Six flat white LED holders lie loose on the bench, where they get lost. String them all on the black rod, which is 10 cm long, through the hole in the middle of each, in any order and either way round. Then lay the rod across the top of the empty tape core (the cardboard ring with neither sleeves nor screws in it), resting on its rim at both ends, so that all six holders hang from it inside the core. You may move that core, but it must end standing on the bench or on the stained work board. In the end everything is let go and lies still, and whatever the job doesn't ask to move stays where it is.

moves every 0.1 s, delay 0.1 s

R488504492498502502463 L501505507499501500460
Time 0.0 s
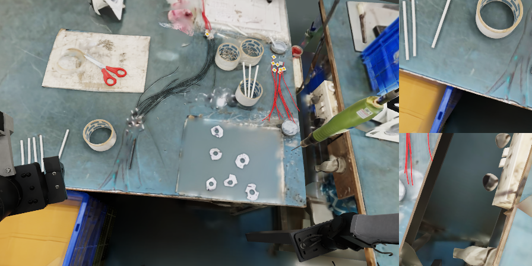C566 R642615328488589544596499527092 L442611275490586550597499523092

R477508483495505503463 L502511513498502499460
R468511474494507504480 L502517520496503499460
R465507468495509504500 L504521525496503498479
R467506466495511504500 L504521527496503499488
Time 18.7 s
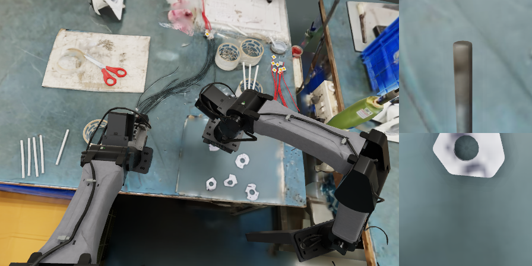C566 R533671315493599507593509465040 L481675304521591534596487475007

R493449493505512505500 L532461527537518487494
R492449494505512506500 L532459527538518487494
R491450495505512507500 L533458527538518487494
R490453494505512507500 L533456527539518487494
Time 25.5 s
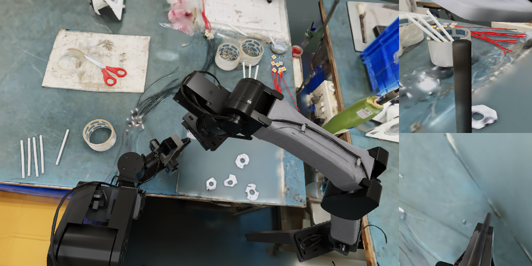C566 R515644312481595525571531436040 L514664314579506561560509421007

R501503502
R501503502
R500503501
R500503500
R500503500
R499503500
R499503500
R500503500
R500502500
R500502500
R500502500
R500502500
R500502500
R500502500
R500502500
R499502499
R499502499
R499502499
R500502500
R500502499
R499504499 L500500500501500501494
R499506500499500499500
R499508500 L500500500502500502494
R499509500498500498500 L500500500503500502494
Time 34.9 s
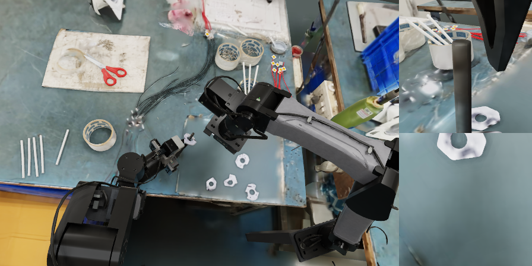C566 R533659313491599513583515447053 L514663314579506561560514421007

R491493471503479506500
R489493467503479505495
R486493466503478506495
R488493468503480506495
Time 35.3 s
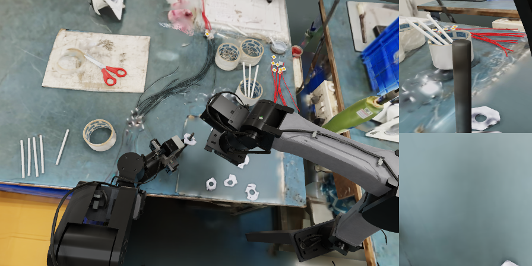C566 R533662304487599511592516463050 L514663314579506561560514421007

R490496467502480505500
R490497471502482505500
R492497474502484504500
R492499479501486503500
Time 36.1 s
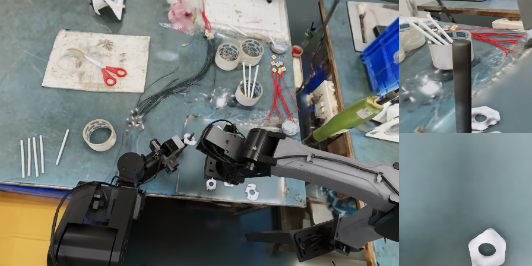C566 R532669291486599507598515486047 L514663314579506561560514421007

R496503492499495500500
R497505493499496499500
R497507493499496498500
R497510493498496498500
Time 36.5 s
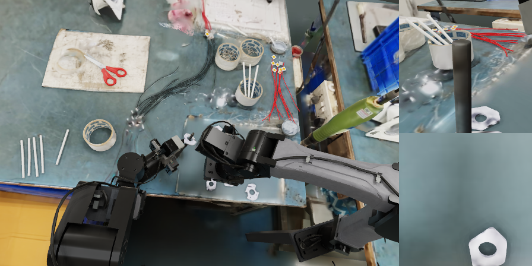C566 R532669291486599507598515487047 L514663314579506561560514421007

R497509493498496498500
R497506493499496499500
R497503494499496499500
R497502494499496500500
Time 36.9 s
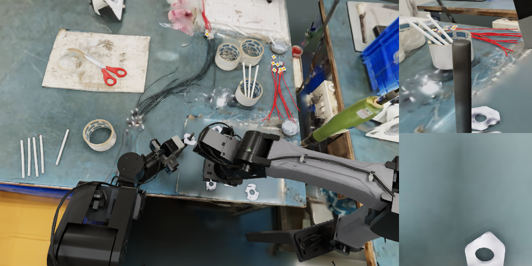C566 R532671290488599506598513487047 L514663314579506561560514421007

R497501494499496500500
R496501494499497500500
R497501494499497500500
R497501494499497500500
R497501494499497500500
R497501494499497500500
R497501494499497500500
R497501494499497500500
R498501496
R499500498
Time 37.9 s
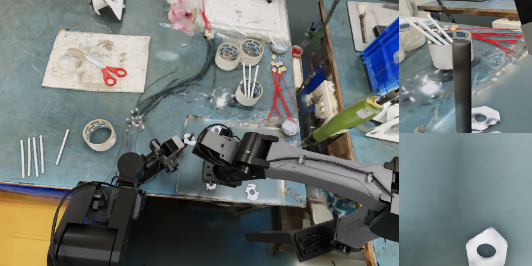C566 R531672289488599505599513489047 L514663314579506561560514421007

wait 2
R499502499500499499500
R499505498500498498500
R499506498
R499506498500498498500
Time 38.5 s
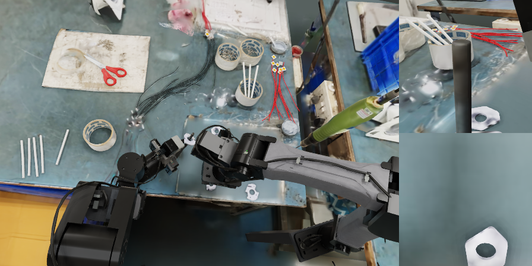C566 R531673288489599504599511491047 L514663314579506561560514421007

R499506499500498498500
R499505499
R498506499500498498500
R498505498500498498500
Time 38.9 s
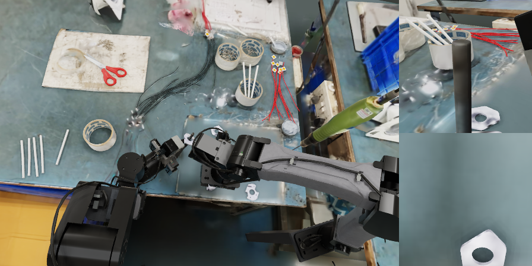C566 R531675288491600503599509492047 L514663314579506561560514421007

R498504499
R498504500500499498500
R499504500
R499504501
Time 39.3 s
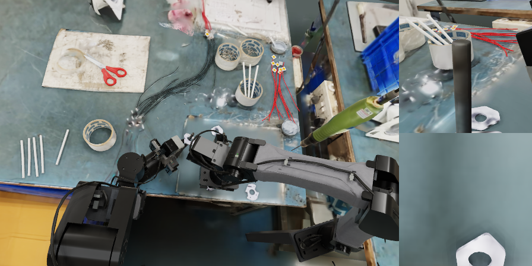C566 R532678287494600502600506493047 L514663314579506561560514421007

R499504501500500499500
R500506501500500498500
R500507500
R500506500499500497500
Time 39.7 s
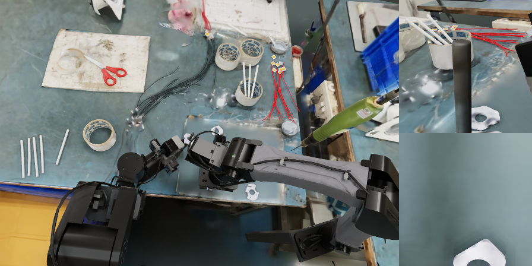C566 R532680287495600501600505493047 L514663314579506561560514421007

R500506500
R500505501
R500504501500500498500
R500505501500500498500
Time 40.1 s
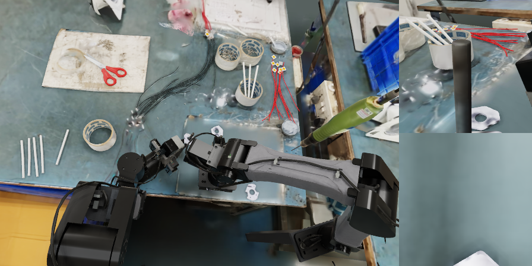C566 R532682287498600500600502493047 L514663314579506561560514421007

R501505500
R501505500500500498500
R501505500500500498500
R501506500
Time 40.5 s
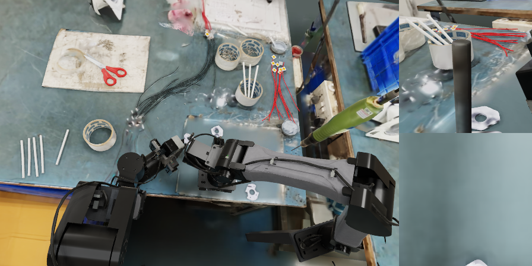C566 R533684286499600499600501493047 L514663314579506561560514421007

R502506500499500497500
R502506500
R502505500499500497500
R500500500500500500500
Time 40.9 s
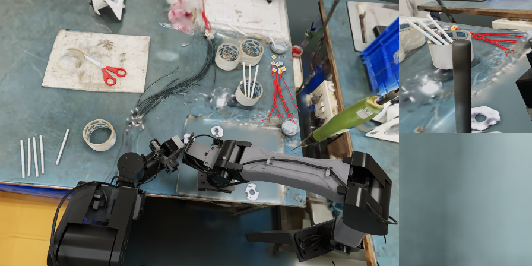C566 R533686286501600499600499493047 L514663314579506561560514421007

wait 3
R500500500500500500495
R500500500500500500495
R501500500500500500492
R501500500500500500492
R501500500500500500492
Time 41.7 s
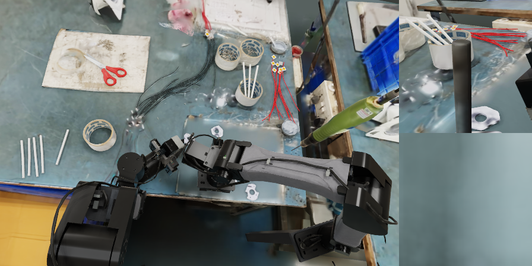C566 R533686286501600499600499493038 L514663314579506561560514421007

R501500500500500499492
R501501500500500499492
R501500500500500499492
R501500500500500499492
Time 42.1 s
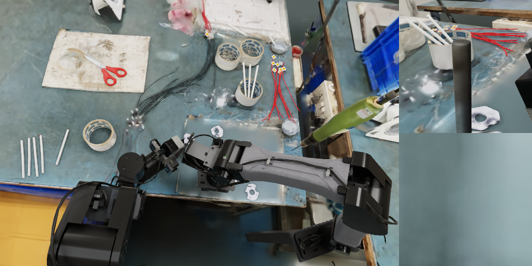C566 R533686286500600499600500494030 L514663314579506561560514421007

R501500500500500499495
R501500500500500499506
hold
hold
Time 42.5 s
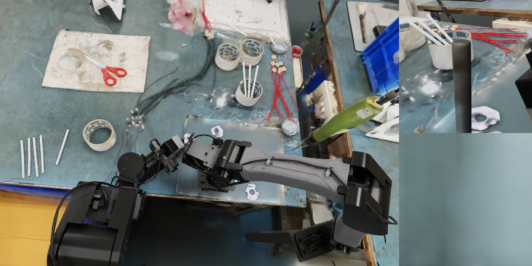C566 R533686286500600499600500494030 L514663314579506561560514421007

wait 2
R498487501501501503500
R494473503503501507500
R489453507505506511500
R484432512508512514500
R481418517509519516500
R484416519509524514500
R491426521507527511500
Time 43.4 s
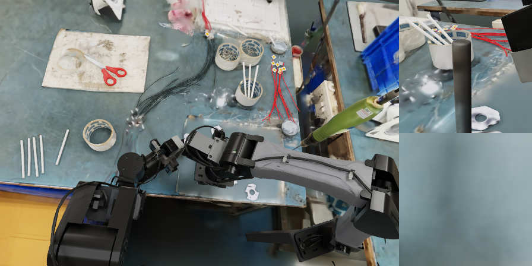C566 R526671289489599504598512485030 L514663314579506561560514421007

R495436524506529508500
R494443531505530508500
R491449538505531508500
R492461544504531507500
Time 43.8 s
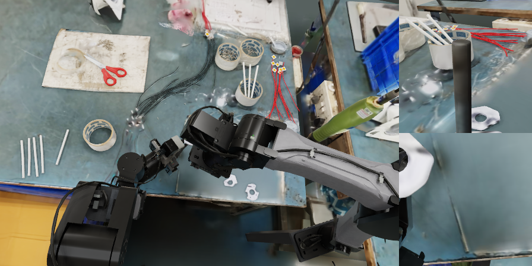C566 R518651295478596514590526465030 L514663314579506561560514421007

R496472548503531505500
R502484540502526503500
R505490530501520501500
R507495520501516500500
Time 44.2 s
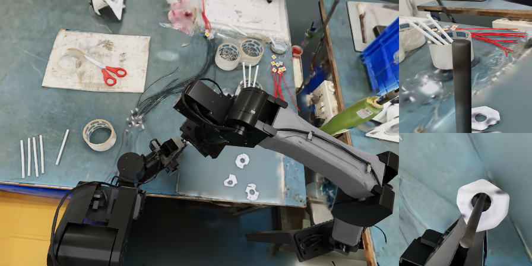C566 R513643307475594521577533446030 L514663314579506561560514421007

R506496516501512500500
R507498514501509499500
R507500513501507499500
R506502513501507498500
